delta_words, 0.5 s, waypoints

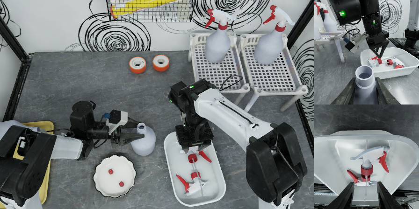R 118 757 271, 4 96 -26, 99 1 17, 43. L -50 718 317, 100 8 4, 4 0 -100, 34. Camera 845, 0 87 50, 100 0 0

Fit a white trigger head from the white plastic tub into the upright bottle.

R right 2 down 28 near 4 tipaway 0 close 1 L down 2 away 1 tipnear 1 ccw 1 tipleft 1 close 7
